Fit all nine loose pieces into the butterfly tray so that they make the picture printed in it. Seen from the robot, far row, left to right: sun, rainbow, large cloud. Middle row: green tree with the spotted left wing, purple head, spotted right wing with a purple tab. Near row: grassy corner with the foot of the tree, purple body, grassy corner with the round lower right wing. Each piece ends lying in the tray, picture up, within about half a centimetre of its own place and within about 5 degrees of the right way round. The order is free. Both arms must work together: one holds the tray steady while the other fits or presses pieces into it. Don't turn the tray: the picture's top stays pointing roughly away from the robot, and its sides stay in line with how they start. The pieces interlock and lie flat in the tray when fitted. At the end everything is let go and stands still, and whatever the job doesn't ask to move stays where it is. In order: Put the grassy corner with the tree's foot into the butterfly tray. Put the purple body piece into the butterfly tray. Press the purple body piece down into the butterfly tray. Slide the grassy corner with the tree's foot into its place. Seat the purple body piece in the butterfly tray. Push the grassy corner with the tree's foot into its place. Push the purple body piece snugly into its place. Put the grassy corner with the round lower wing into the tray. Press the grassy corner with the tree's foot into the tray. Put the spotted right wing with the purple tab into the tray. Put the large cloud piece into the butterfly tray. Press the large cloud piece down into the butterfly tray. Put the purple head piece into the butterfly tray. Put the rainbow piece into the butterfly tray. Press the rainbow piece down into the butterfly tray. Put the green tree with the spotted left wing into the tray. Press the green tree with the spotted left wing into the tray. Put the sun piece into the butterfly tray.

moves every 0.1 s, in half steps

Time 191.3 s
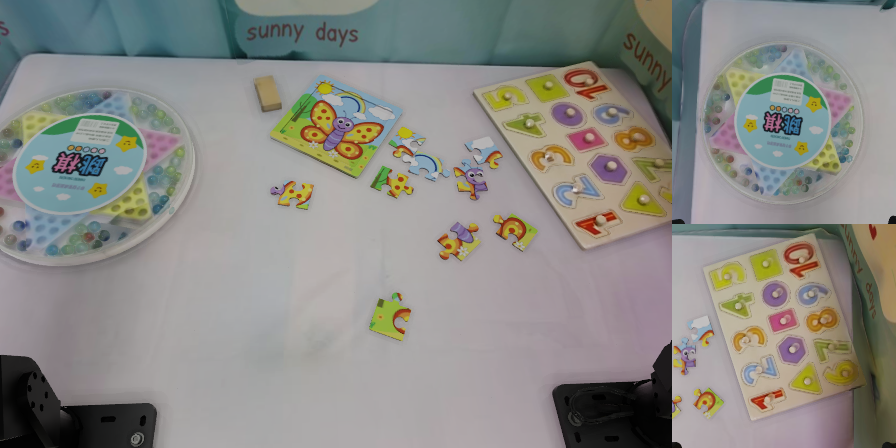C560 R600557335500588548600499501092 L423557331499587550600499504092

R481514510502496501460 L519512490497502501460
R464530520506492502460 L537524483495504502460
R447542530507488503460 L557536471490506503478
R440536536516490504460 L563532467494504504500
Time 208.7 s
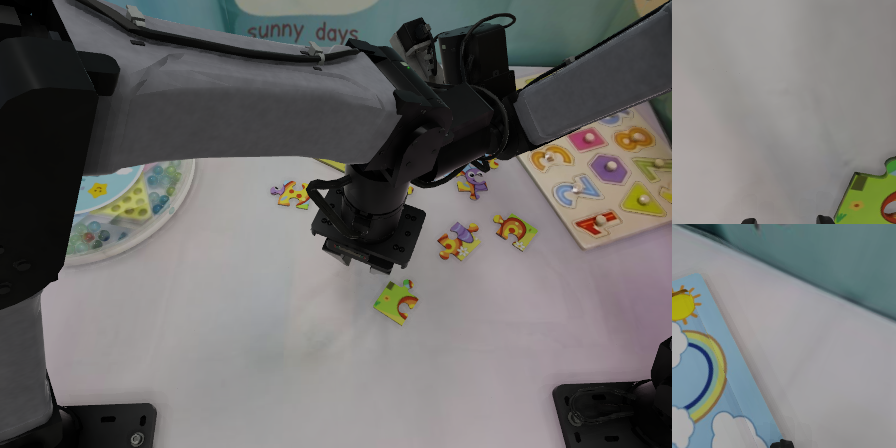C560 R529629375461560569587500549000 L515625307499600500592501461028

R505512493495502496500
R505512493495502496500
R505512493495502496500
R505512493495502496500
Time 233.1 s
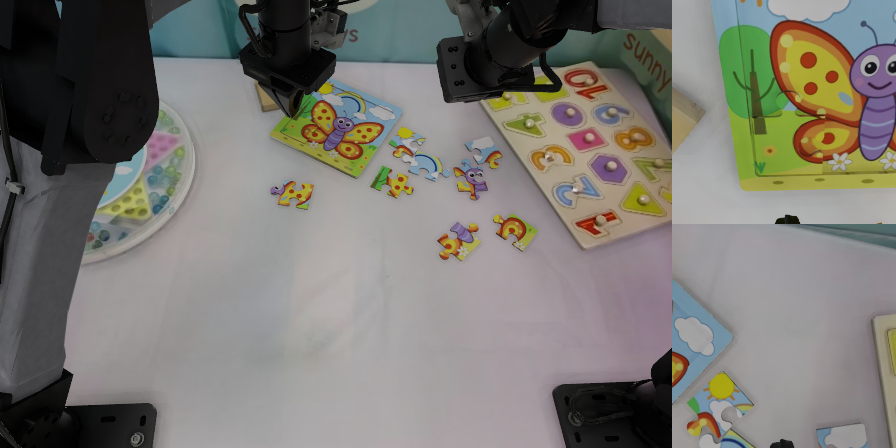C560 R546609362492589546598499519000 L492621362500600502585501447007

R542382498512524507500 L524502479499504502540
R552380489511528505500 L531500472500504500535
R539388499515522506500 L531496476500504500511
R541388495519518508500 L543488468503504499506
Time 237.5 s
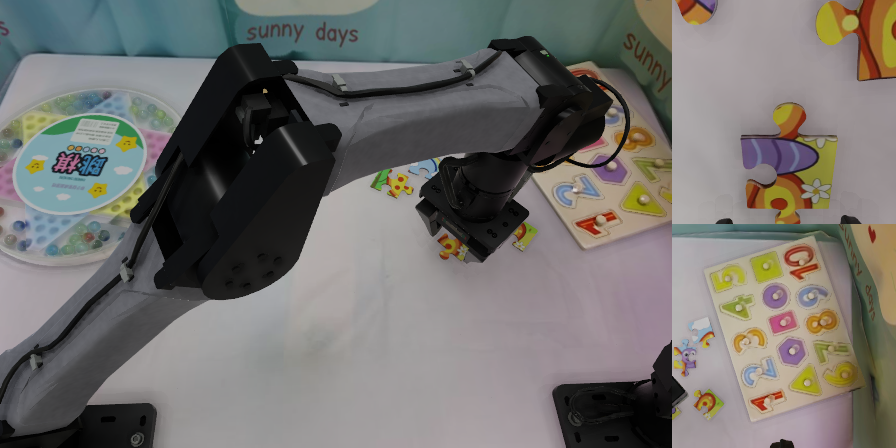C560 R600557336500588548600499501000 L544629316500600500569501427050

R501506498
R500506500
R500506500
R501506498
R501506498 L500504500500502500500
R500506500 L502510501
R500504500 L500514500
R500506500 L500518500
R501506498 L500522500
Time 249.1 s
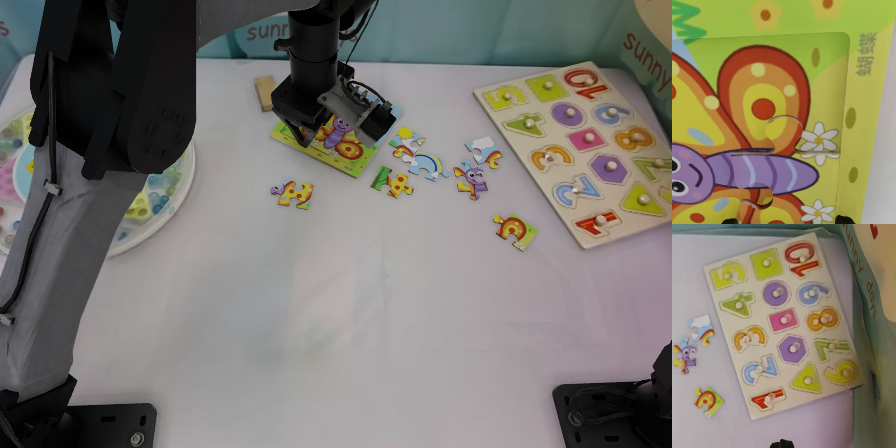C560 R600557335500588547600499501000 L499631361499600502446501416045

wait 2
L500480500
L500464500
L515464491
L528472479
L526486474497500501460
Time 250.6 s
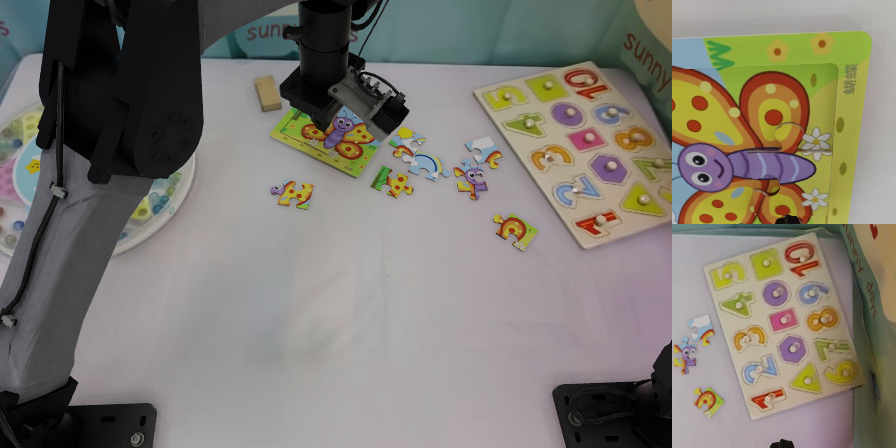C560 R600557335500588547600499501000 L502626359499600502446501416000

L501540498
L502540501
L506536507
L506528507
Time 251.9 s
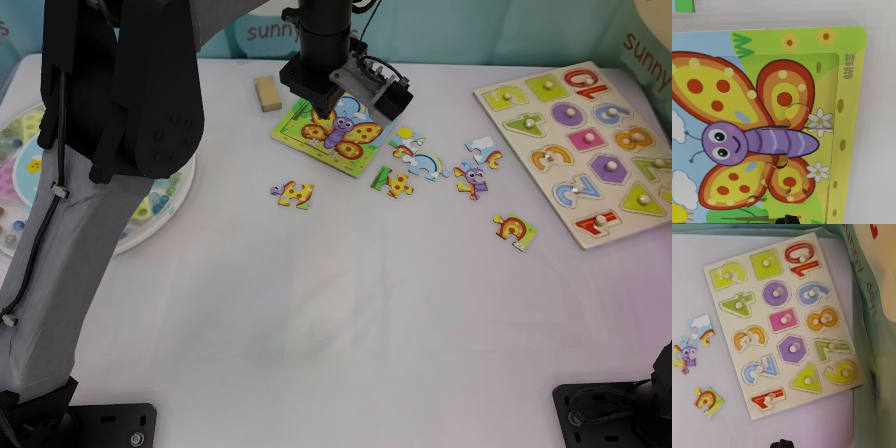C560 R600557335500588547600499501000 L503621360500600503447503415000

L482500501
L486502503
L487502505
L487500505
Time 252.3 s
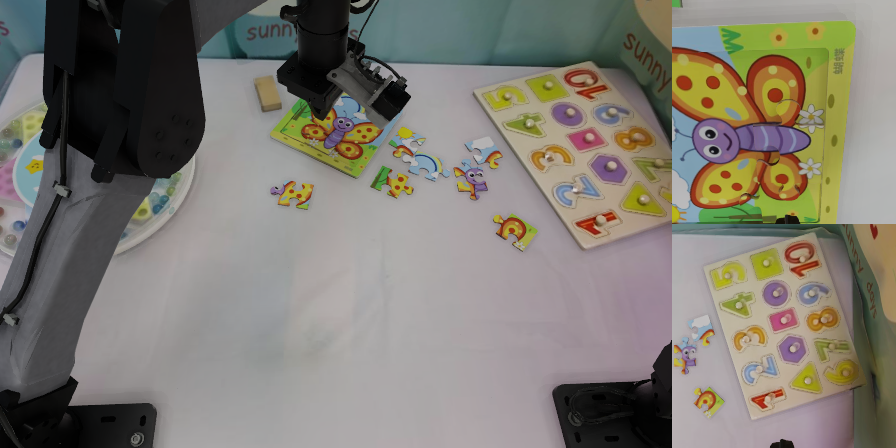C560 R600557335500588547600499501000 L502621360499600501446501416000

L489500506
L493500506
hold
hold
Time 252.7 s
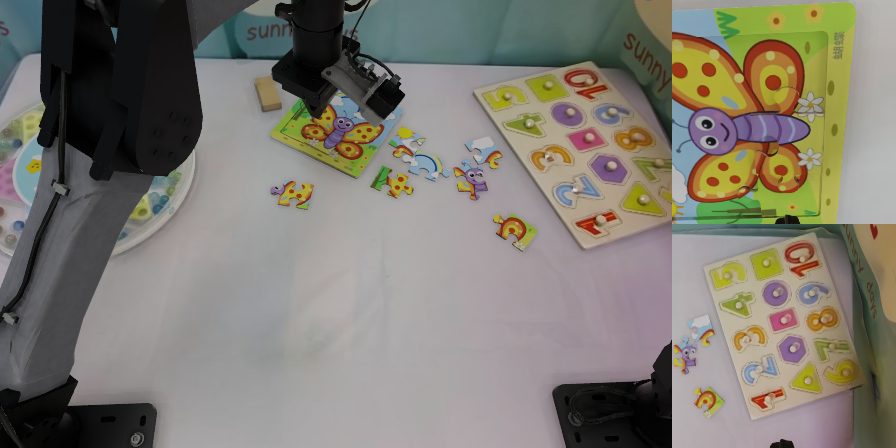C560 R600557335500588547600499501000 L500621361499600501446501416000

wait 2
L484508507
L468518515
L468518515
L466520521
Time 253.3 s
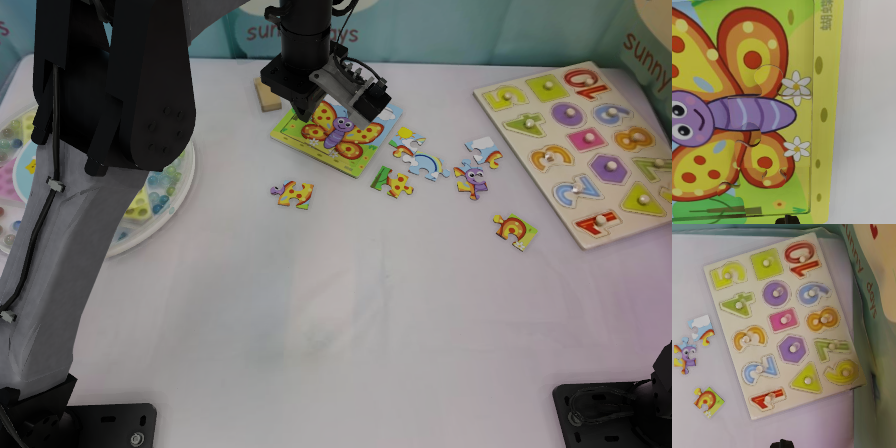C560 R600557335500588547600499501000 L496623361497600498446497416000

L475514524506500496500
L478514523509502495500
L485506522509502495500
L495504517509502493500
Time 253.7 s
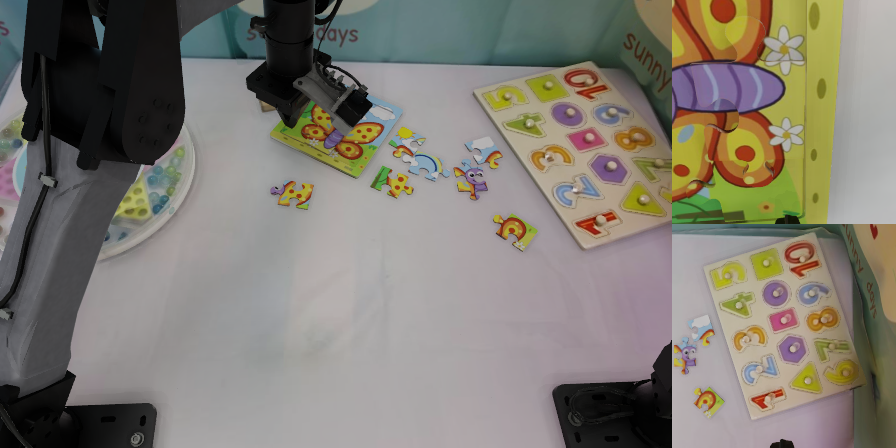C560 R600557335500588547600499501000 L491628363497600497446495416000

L507498516511502494500
L509502510511502494500
L511500509511500494500
L514498508511500494500
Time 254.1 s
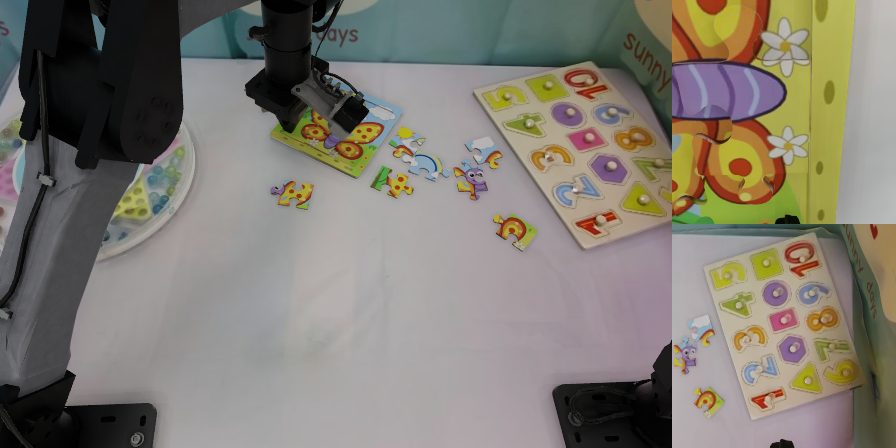C560 R600557335500588547600499501000 L491631363497600497446496416000

L516496509511500494500
L517498507511500494500
L517496507509500493500
L516496509509500495500
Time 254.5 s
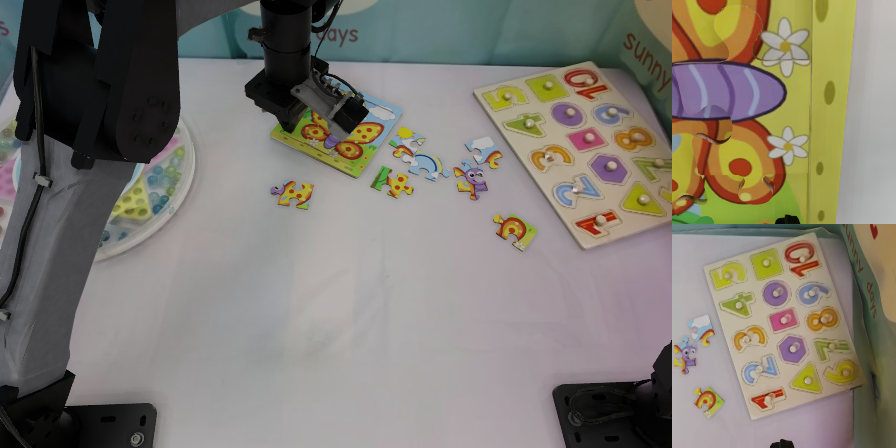C560 R600557335500588547600499501000 L491631363497600498446496416000

L514496508509500495500
L516496509509500495500
L516496509509500495500
L513496510509500495500
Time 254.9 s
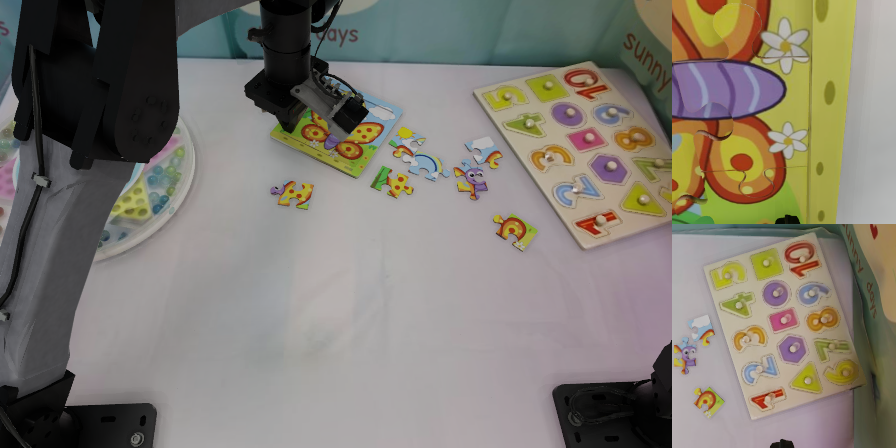C560 R600557335500588547600499501000 L491631363498600498446497416000

L511496509509500495500
L510496508506500496500
L510496508
L509496506
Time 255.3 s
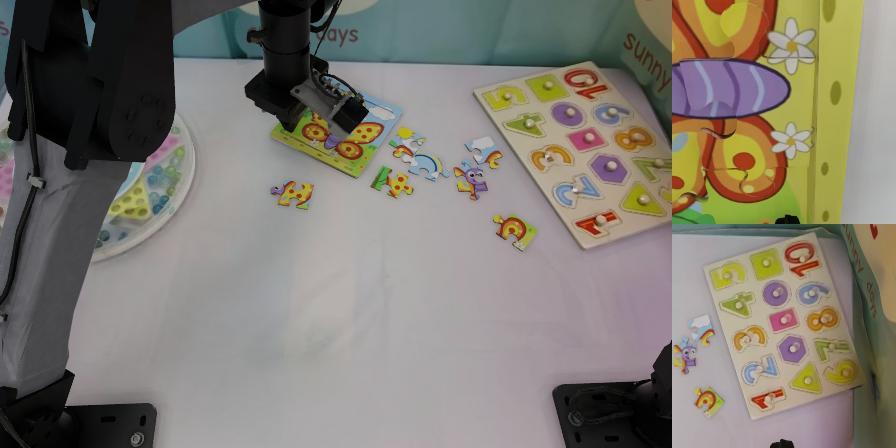C560 R600557335500588547600499501000 L491631363499600500446499416000

L507496505
L506498502
L504498502
hold
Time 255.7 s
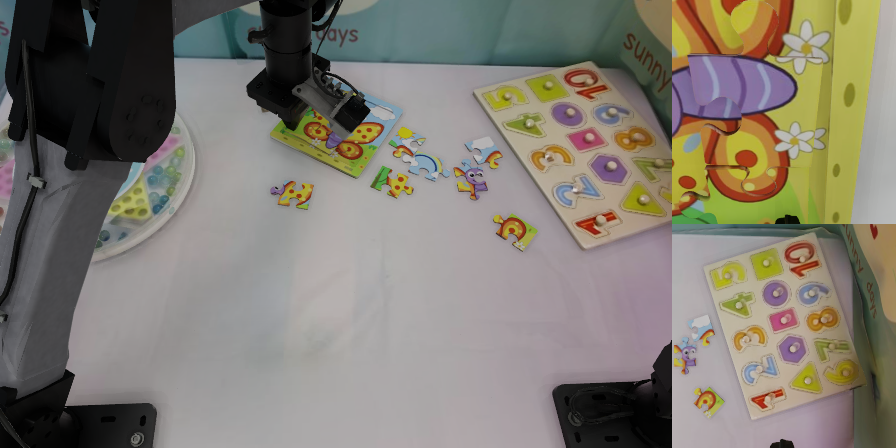C560 R600557335500588547600499501000 L492631364499600501446501416000

hold
hold
L499498497
hold
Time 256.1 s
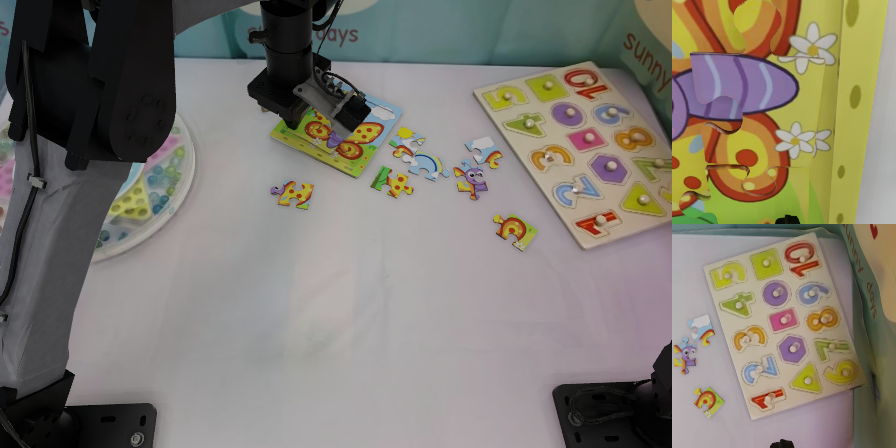C560 R600557335500588547600499501000 L492631364500600502446501416000

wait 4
L502498496
L503496493
L506496491
L508496490
L506496490
L506496491
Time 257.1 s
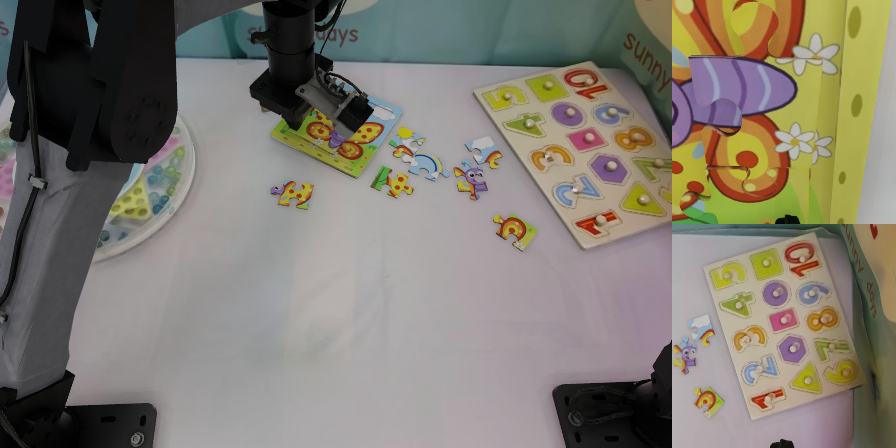C560 R600557335500588547600499501000 L493631364500600502446501416000

L503496493
L500496494
L500496494
L500496494
L500496496
L498496495
L498496495
L498496495
L497496497
L497496497
L497496497
L497498497
L493472506
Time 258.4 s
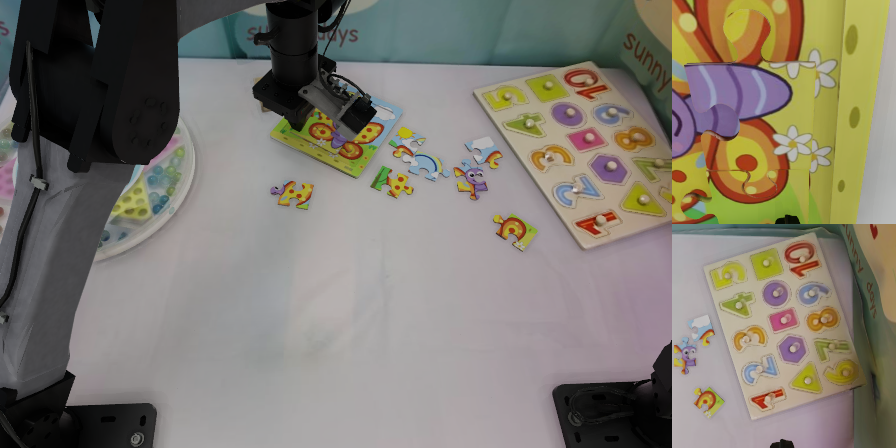C560 R600557335500588547600499501000 L494631363500600502446501416000

L489448515
L489444515
L490462509
L494500483491500507500
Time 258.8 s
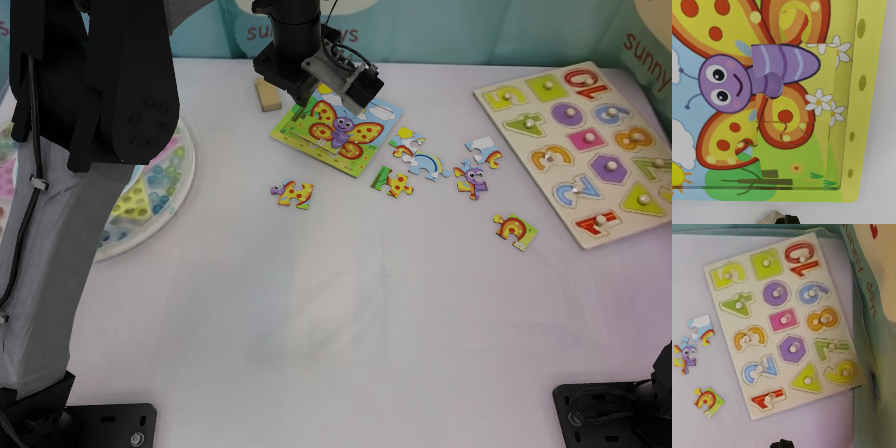C560 R600557335500588547600499501000 L495621366502600505446505416000

L503508477491500507500
L511506483494500504500
L513504490
L514504493
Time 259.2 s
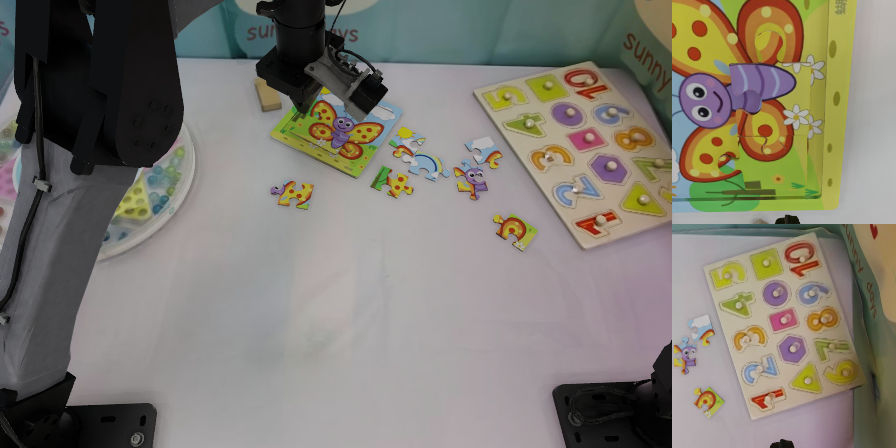C560 R600557335500588547600499501000 L496621363501600502446502416000

L511502494
L511504494
L511506494
L511504494
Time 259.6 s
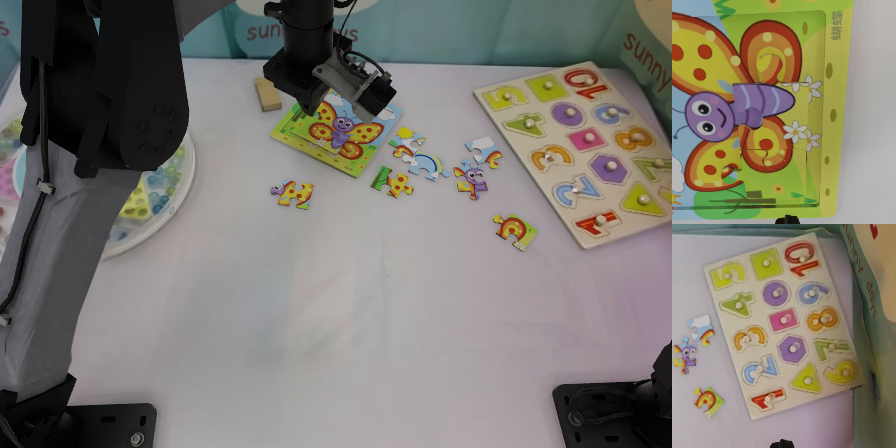C560 R600557335500588547600499501000 L499620361501600502446502416000

L510504496
L504504500
L501504503
L498506504
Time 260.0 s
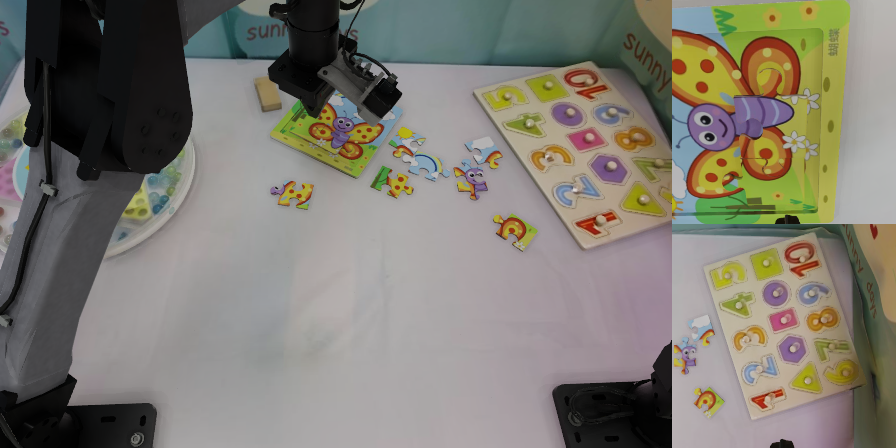C560 R600557335500588547600499501000 L500620360501600502446502416000

L498506504
L498506506
L498506506
L498508504
L496514500
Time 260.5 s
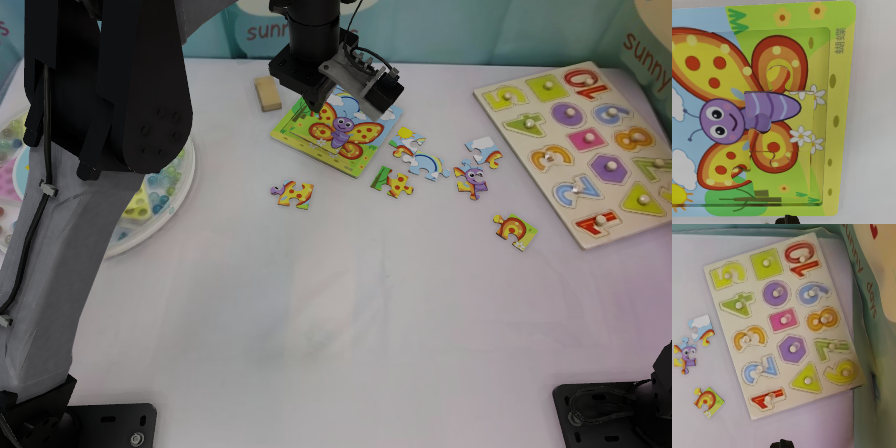C560 R600557335500588547600499501000 L500619361502600503446504416000

L494518500496500505500
L496518500
L496516500
L496512500
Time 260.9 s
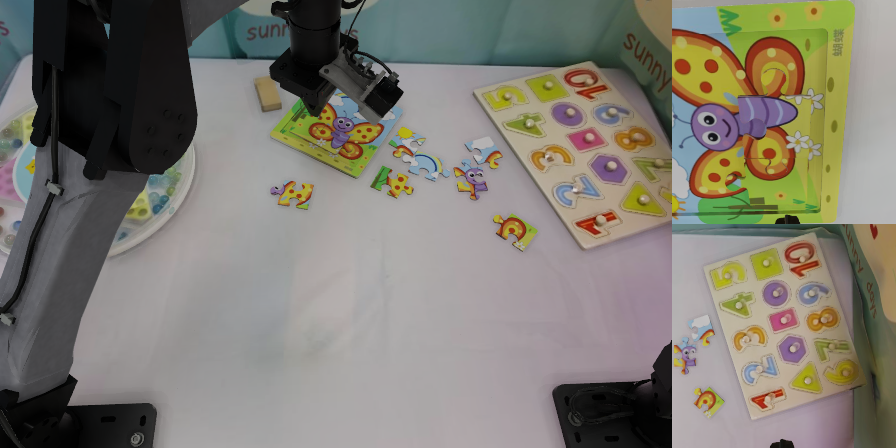C560 R600557335500588547600499501000 L500620361500600502446502416000

L497504501
hold
hold
hold
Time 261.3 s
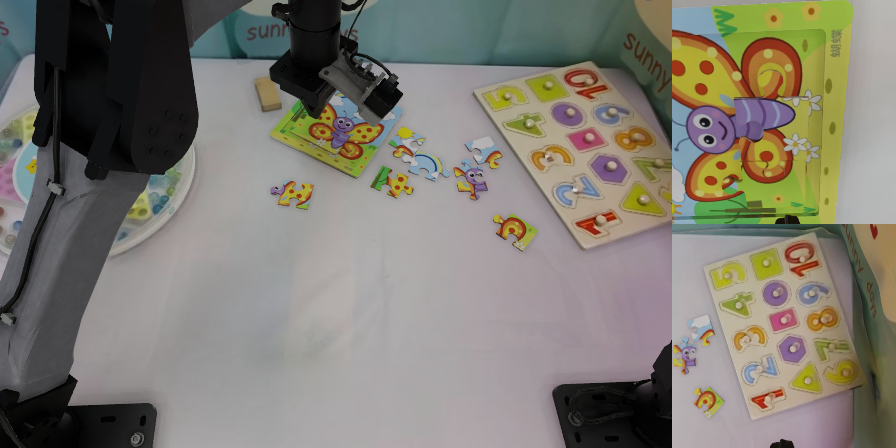C560 R600557335500588547600499501000 L500621361500600501446501416000

hold
hold
hold
hold
hold
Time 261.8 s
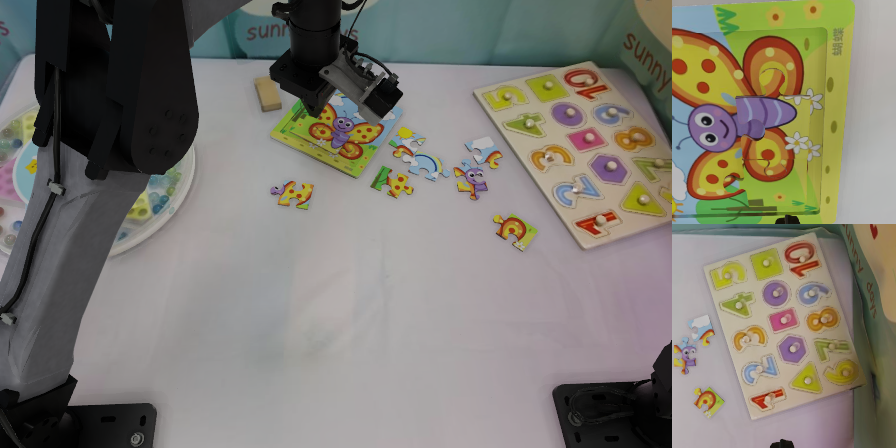C560 R600557335500588547600499501000 L500621361500600501446501416000

L484502524
L473504545
L461506549
L440508542
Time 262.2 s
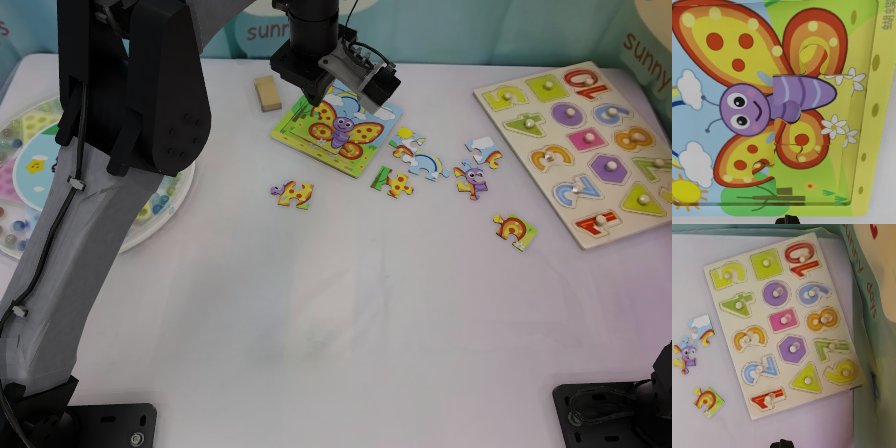C560 R600557335500588547600499501000 L498621367501600503447503415000

L445506519496486498500
L467500508499474491500
L487500499501464487500
L503478508508456480500
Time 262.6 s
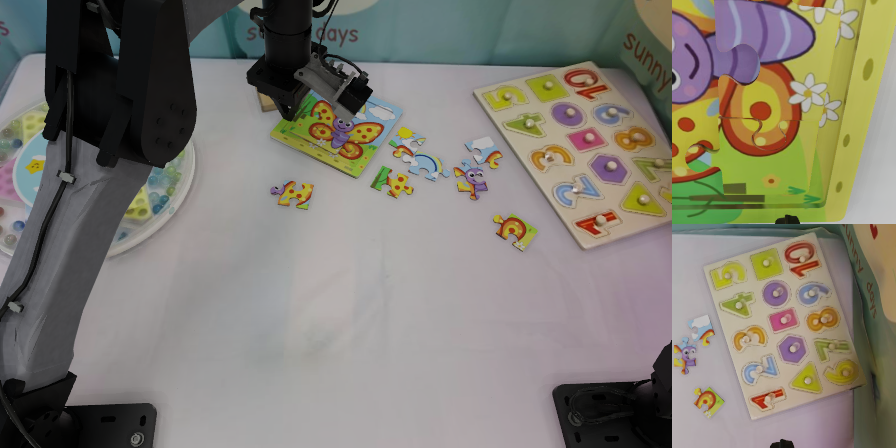C560 R600557335500588547600499501000 L490629366497600495457494410000

L513452521518450473500
L512442524521448470500
L511446522517446468500
L513456521515444467500
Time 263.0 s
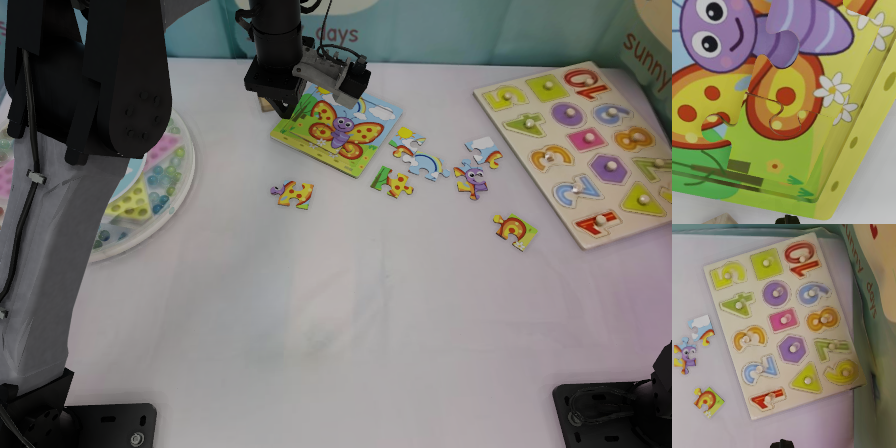C560 R600557335500588547600499501000 L490627366503600499480499402000

R478514506500498500500 L513462521514444467500
R459526511498496499500 L514464519512444466500
R437540517498494499500 L515458521513450469500
R429542521501496498500 L517454522513454469500
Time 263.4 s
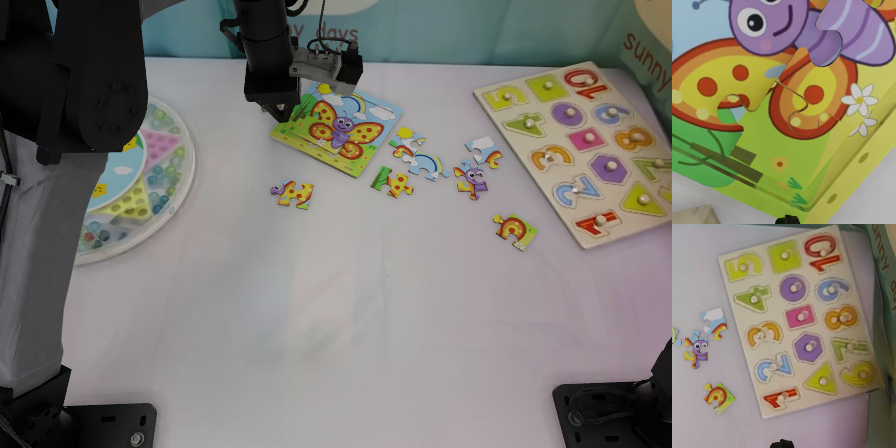C560 R592562337497590544600500506000 L489628365510600500505499400000

R430540523503500499500 L517454522512460470500
R456522519507504499500 L516456519513470473500
R457522521507504499500 L514456519512472475500
R450528523507504499500 L513456516511470474500
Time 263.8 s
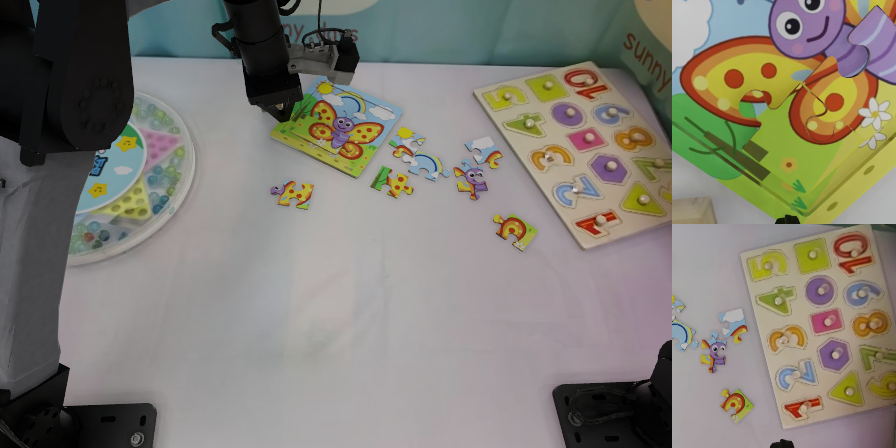C560 R582568339497590543600499509000 L489628365514599502520499402000

R432538524503500499500 L513454516511468474500
R449532520 L511454515511474474500
R453534526503504499500 L511454515511474474500
R448542526501504498500 L511456515511472474500
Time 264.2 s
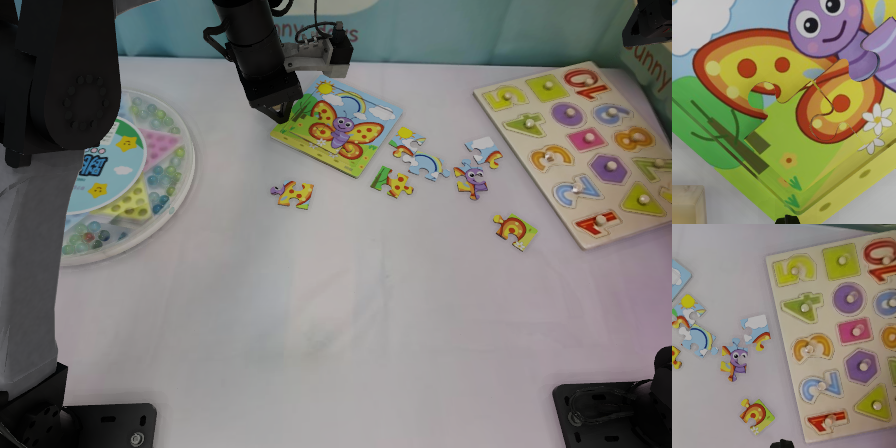C560 R573572341495590543599499512000 L489628364518598502533496406000

R432552528499500497500 L510456513511470474500
R447542524 L511456515512476477500
R449542525501502498500 L513454516511474474500
R444542525503502499500 L512454518511472474500
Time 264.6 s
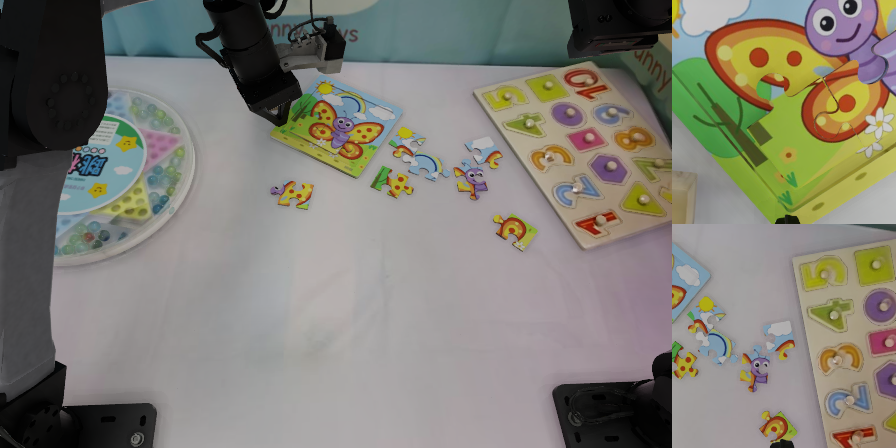C560 R563578344494591542599499515000 L488628363521598502544493411000

R430550528501498498500 L509456515509470473500
R447544524 L511456515511476474500
R447544524501500498500 L511456515511474474500
R443542522501500498500 L513454516511472474500
